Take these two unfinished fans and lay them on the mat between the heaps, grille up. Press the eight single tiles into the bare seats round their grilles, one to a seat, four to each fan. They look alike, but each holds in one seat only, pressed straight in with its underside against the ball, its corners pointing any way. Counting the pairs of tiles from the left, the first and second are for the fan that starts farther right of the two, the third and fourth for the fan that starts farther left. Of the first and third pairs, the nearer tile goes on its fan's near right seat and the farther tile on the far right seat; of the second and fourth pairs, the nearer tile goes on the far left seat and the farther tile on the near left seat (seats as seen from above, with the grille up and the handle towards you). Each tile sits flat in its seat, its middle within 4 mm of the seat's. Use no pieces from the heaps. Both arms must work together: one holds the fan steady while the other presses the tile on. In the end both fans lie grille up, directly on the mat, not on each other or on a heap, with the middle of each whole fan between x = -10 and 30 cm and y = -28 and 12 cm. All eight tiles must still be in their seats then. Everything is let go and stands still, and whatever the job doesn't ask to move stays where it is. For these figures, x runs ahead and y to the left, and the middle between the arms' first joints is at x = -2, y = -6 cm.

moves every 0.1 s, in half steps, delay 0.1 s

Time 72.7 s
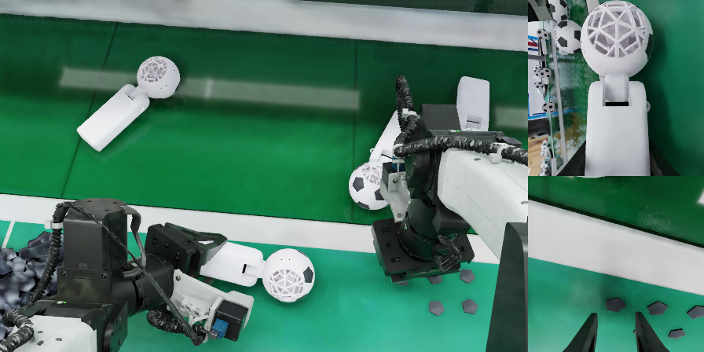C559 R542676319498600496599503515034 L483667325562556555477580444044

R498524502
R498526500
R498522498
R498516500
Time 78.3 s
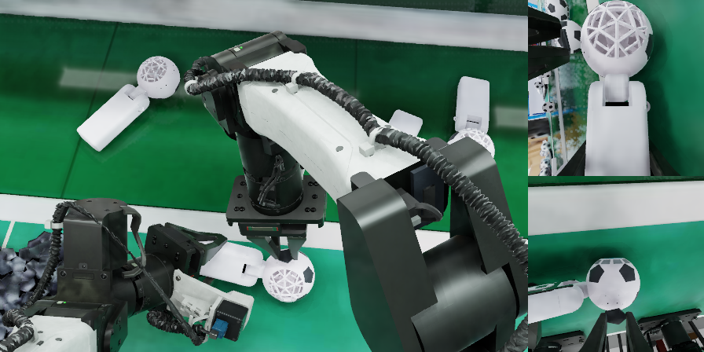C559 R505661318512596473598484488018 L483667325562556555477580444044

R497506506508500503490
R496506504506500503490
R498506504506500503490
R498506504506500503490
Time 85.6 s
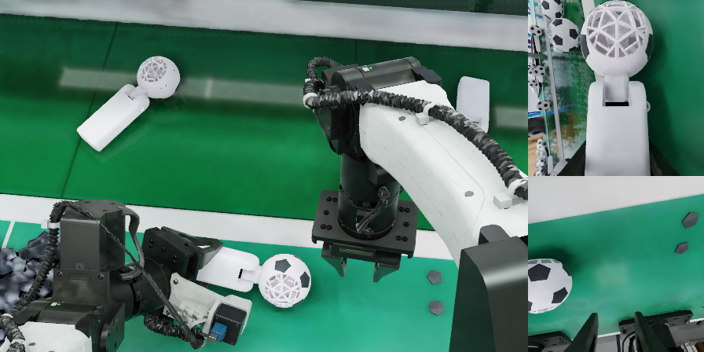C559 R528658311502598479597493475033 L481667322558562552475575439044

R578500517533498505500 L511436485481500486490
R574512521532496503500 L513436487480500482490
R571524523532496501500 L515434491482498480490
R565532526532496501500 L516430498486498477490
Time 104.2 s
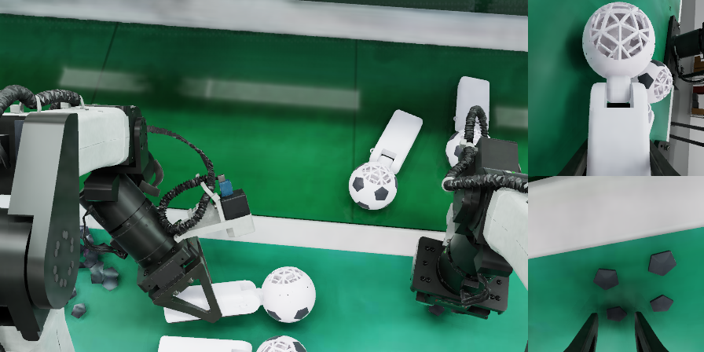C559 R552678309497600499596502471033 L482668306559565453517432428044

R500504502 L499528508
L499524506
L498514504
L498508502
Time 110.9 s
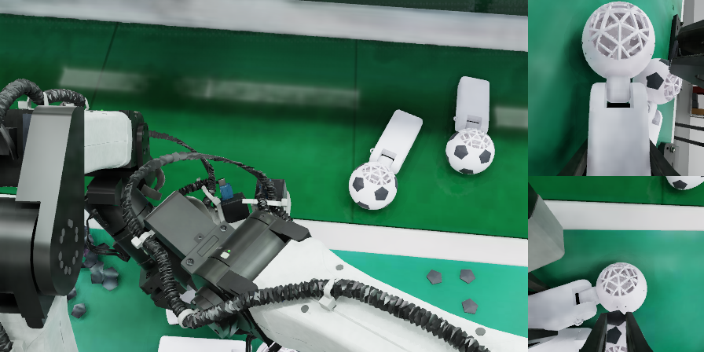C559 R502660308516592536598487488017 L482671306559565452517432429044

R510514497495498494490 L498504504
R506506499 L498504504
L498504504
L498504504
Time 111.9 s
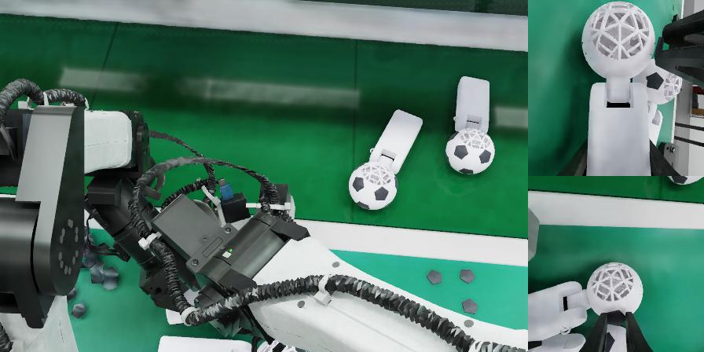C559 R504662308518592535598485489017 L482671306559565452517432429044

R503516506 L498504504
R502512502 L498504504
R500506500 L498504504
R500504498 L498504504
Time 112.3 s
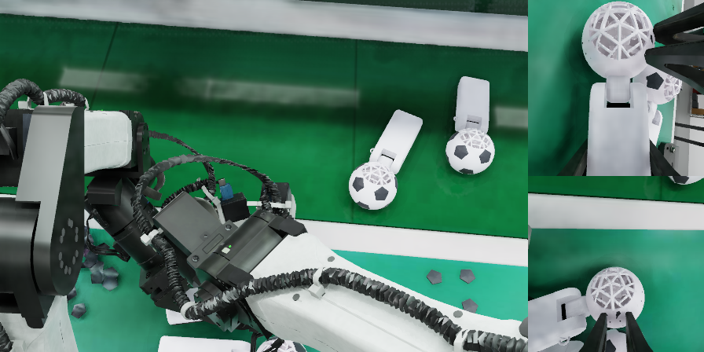C559 R504663309519592534598484488017 L482671306559565452517432429044

R500504498 L498504504
R500504498 L498504504
R500504498 L498504504
R500504498 L498504504
R500504500 L498504504
R500504500500502500514 L498504504
R500504500500502500507 L498504504
R500504498498502500505 L498504504
L498504504
L498504504
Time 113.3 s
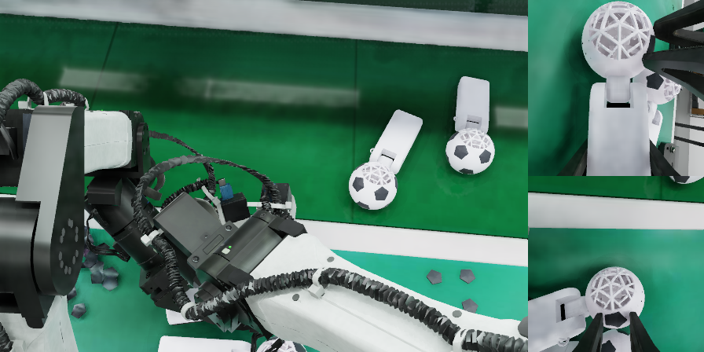C559 R504663309519592534598484488024 L482671306559565452517432429044

L498504504
L498504504
R498496498500500502500 L498504504
R496492496502498502500 L498504504
R493476491505496506500 L498504504
R491462485507494509500 L498504504
R490440479505494510509 L498504504
R489420471501496510509 L498504504
R531432485491498511506 L498504504
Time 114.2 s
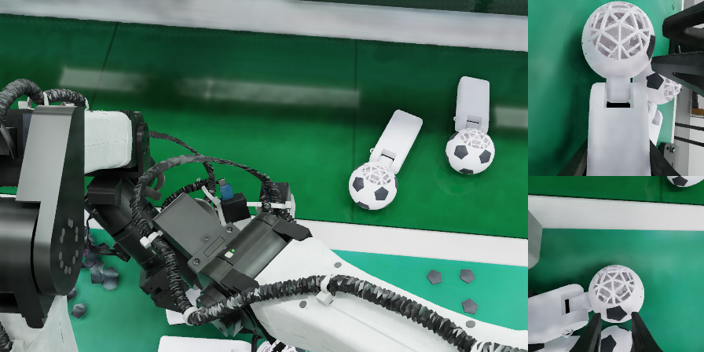C559 R503660307517592536598486489032 L482671306559565452517432429044

R570450501483500514500 L498504504
R608476512475498514500 L498504504
R618492511473492513500 L498504504
R609510504469482513500 L498504504
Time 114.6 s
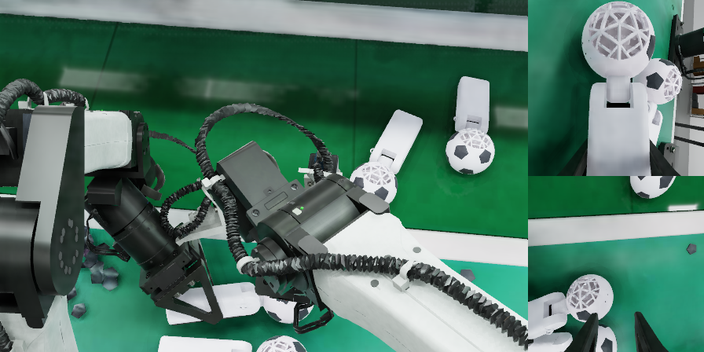C559 R519655313514595528598491480033 L482671306559565452517432429044

R599514505469476515500 L498504504
R591522509472474519500 L498504504
R586534512472474519500 L498504504
R572554517472474521500 L498504504
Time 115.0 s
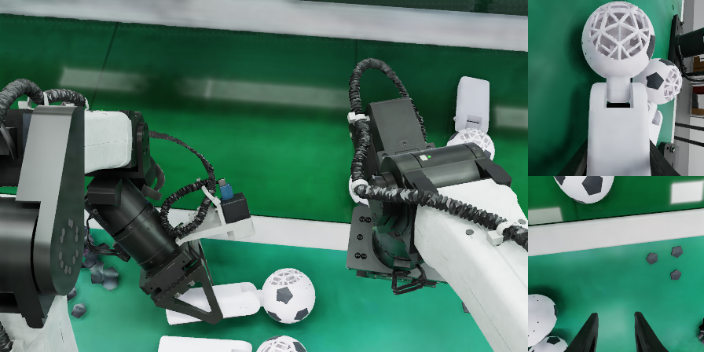C559 R540660315510599512598493480033 L482671306559565452517432429044

R561562528478476522500 L498504504
R542556538488478521500 L498504504
R530544545498480518500 L498504504
R514522545506482516500 L498504504
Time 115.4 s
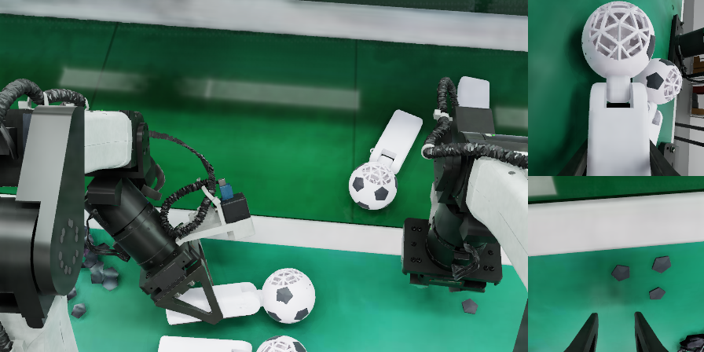C559 R552673314503600494599496484033 L482671306559565452517432429044

R508508541511486511500 L498504504
R497496536513488509500 L498504504
R491488531513490509500 L498504504
R488488525509492509500 L498504504
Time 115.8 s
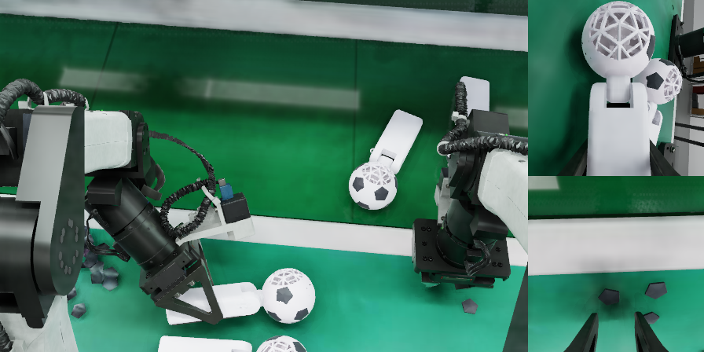C559 R554676316501600495599498488033 L482671306559565452517432429044

R488486523509494509500 L498504504
R490486521509496507500 L498504504
R490486521509496507500 L498504504
R490488519507498507500 L498504504
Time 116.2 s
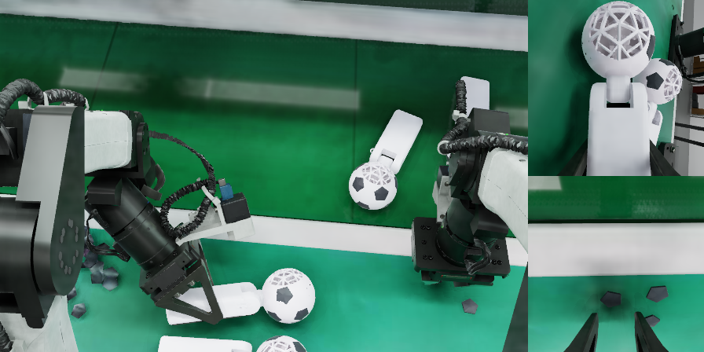C559 R553675318500600496599500490033 L482671306559565452517432429044

R493490513505498506500 L498504504
R495494507 L498504504
L498504504
L498504504
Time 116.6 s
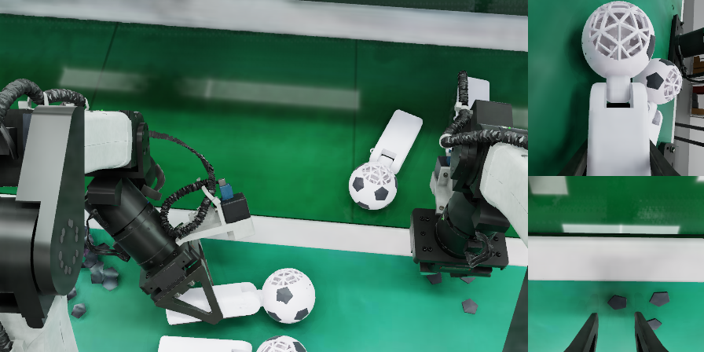C559 R552674320497600499600503491033 L482671306559565452517432429044

L498504504
L498504504
R502506498 L498504504
R502514496500502498500 L498504504
R502518498 L498504504
R502524496 L498504504
R499530492 L498504504
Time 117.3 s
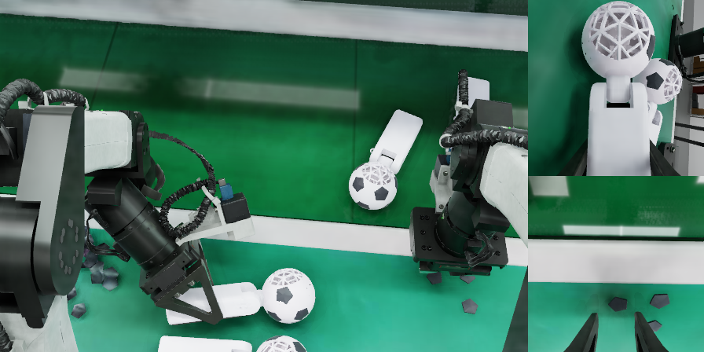C559 R552674321497600500600503491033 L482671306559565452517432429044

R499534488 L498504504
R498534484494504499500 L498504504
R499528486494504499500 L498504504
R499522486 L498504504
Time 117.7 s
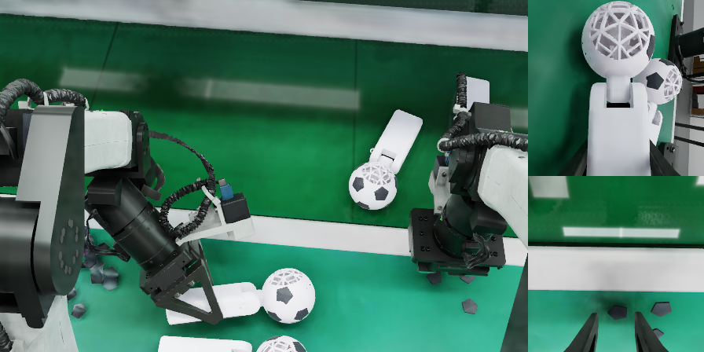C559 R553676321497600501600503491033 L482671306559565452517432429044

R498520484 L498504504
R498520484 L498504504
R498520484494502499500 L498504504
R499516486 L498504504
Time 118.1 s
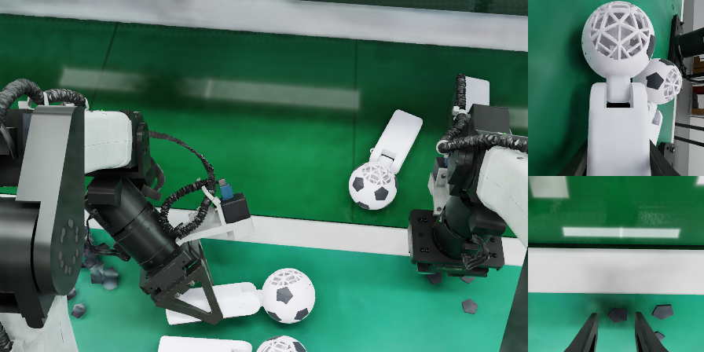C559 R552678320497600500599503490033 L482671306559565452517432429044

R501510492 L498504504
R502504496 L498504504
R502504496 L498504504
R502504496500502500493 L498504504
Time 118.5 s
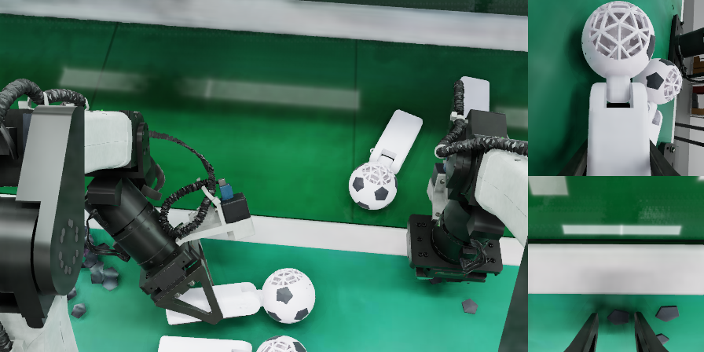C559 R552679320497600499599503490033 L482671306559565452517432429044

R502504496500500500493 L498504504
R500504496500500500490 L498504504
R498504496500500500493 L498504504
R497504494498500500476 L498504504
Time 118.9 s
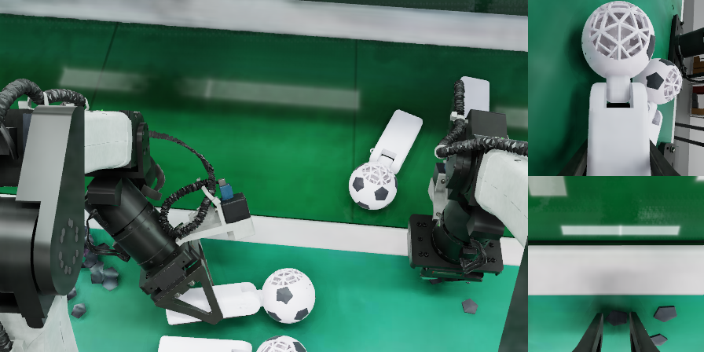C559 R553679320498600499599502489021 L482671306559565452517432429044

R497504494498500500479 L498504504
R499502494498500500483 L498504504
R499502494498500500483 L498504504
R499502494498500500483 L498504504
R497492494 L498504504
R497480494 L498504504
R497460494497500506490 L498504504
R497440494497500512490 L498504504
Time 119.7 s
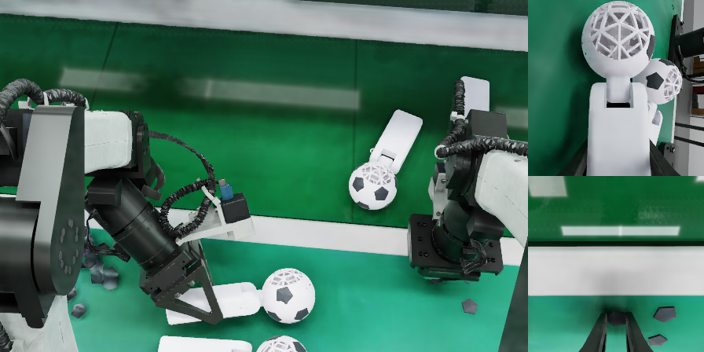C559 R553679320498600499599502489017 L482671306559565452517432429044

R485412493495498527490 L498504504
R478390500498496538490 L498504504
R447396495499492548490 L498504504
R420414480497490555490 L498504504
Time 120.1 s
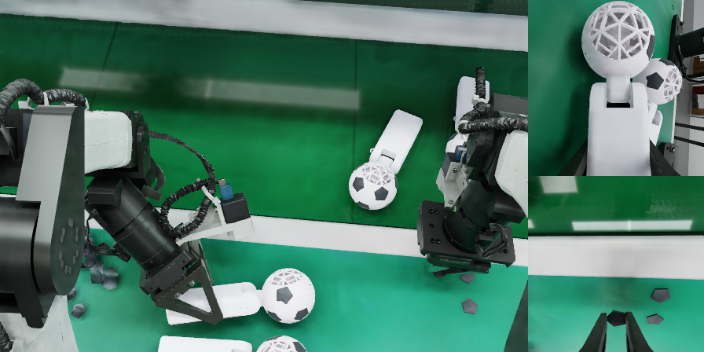C559 R552670321484599497598515487017 L482671306559565452517432429044

R396434468493488557490 L498504504
R388442469496490559490 L498504504
R383444477500490558490 L498504504
R381448475500492560490 L498504504
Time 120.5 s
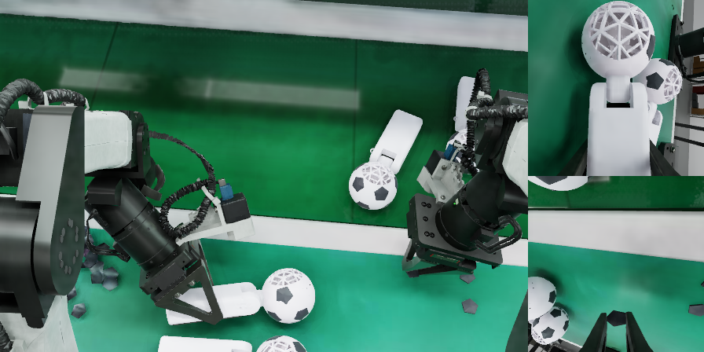C559 R538666317461592493592538488017 L482671306559565452517432429044

R381454471498492560490 L498504504
R382456469496492563490 L498504504
R395460474497494557490 L498504504
R408468479499494550490 L498504504
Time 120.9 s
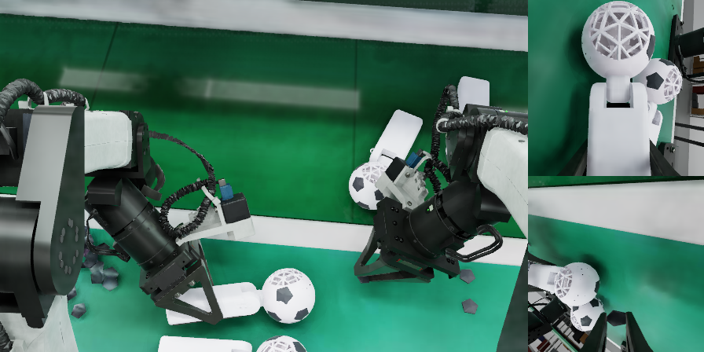C559 R523664314439579489579560488017 L482671306559565452517432429044

R430476487500496538490 L498504504
R447482497503498530490 L498504504
R466484505506498520490 L498504504
R476486504506498516490 L498504504
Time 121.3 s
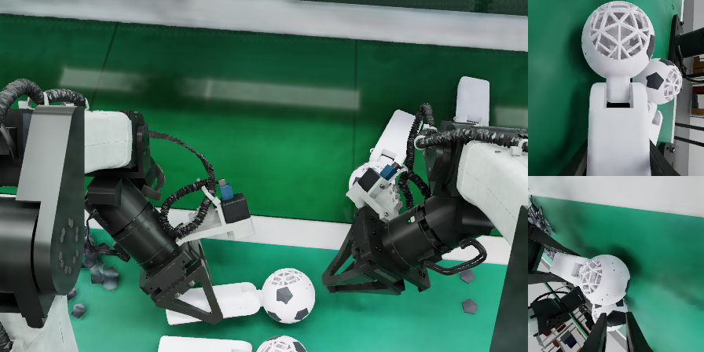C559 R516663311430570487571569488017 L482671306559565452517432429044

R482486504503498512490 L498504504
R486486503503498510490 L498504504
R486486501501498510490 L498504504
R486486501501498508490 L498504504
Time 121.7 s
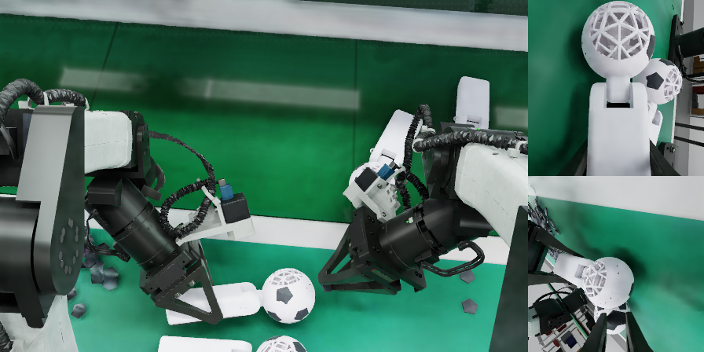C559 R515663312429569488570570488017 L482671306559565452517432429044

R488488501501498508490 L498504504
R492490501 L498504504
R496492500 L498504504
R500492500 L498504504
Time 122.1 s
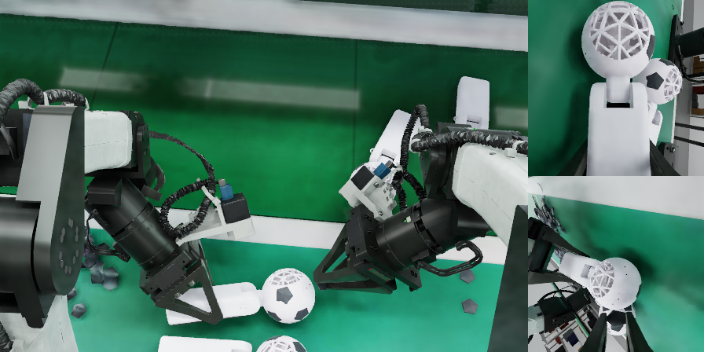C559 R513662312426567488568573489017 L482671306559565452517432429044

R500494500 L498504504
R502494500 L498504504
R502496500 L498504504
R502496502 L498504504
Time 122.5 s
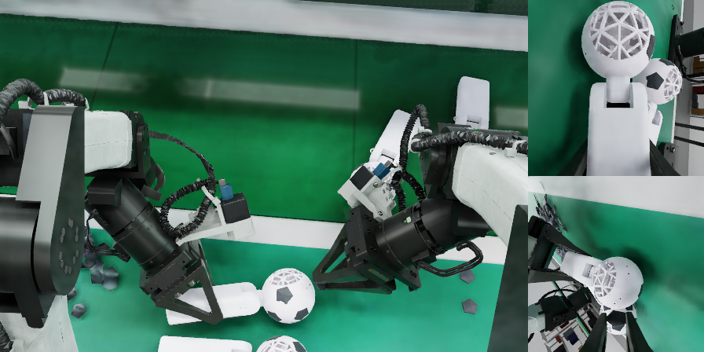C559 R513662312426566488567573489017 L482671306559565452517432429044

L498504504
L498504504
L498504504
L498504504
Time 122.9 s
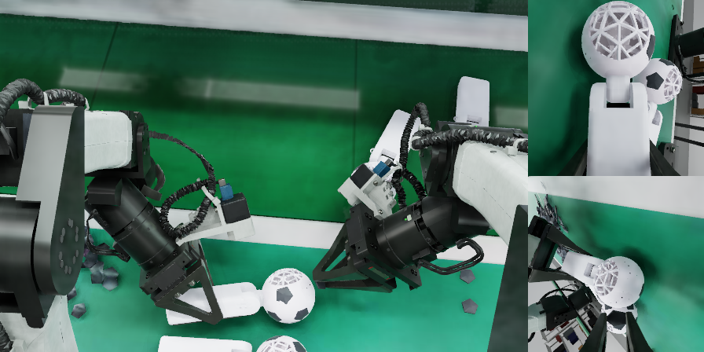C559 R513661312426566488567573489017 L482671306559565452517432429044

L498504504
R498504500502502498490 L498504504
R496508500502504498490 L498504504
R492512503504506500490 L498504504
R490516503504508500490 L498504504
R488518501504504500490 L498504504
R486516499 L498504504
R488512501 L498504504
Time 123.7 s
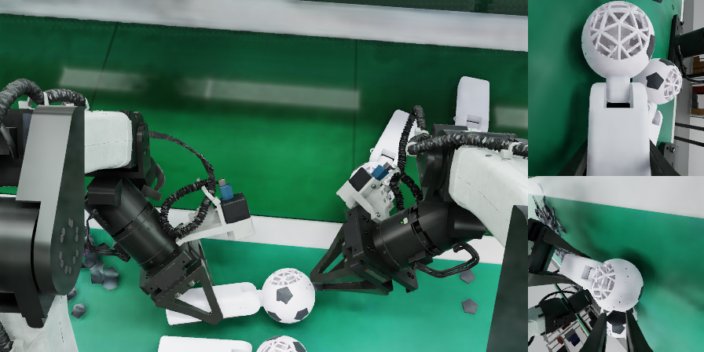C559 R512663312426567489568573489017 L482671306559565452517432429044

R490512499504502500490 L498504504
R492510499 L498504504
R494508499 L498504504
R496508498 L498504504
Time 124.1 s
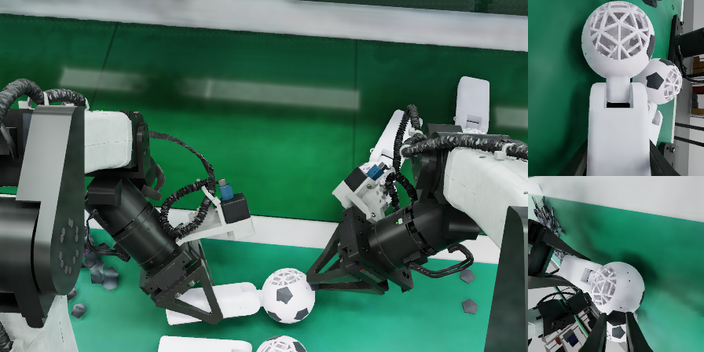C559 R511664312427567489568573489017 L482671306559565452517432429044

R496506498 L498504504
R496506498 L498504504
R496504498 L498504504
L498504504
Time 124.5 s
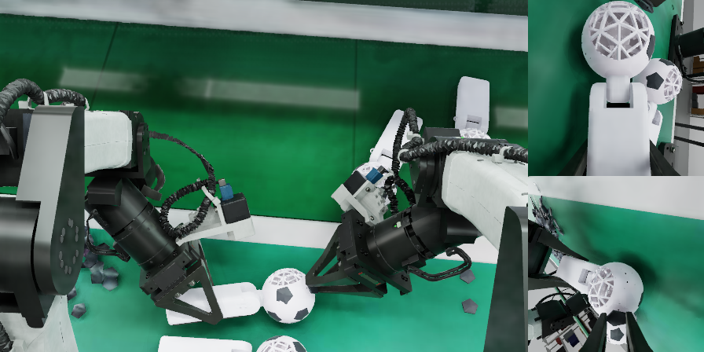C559 R511665312427567489568572488017 L482671306559565452517432429044

R498498504 L498504504
R498498502 L498504504
R498498502 L498504504
L498504504
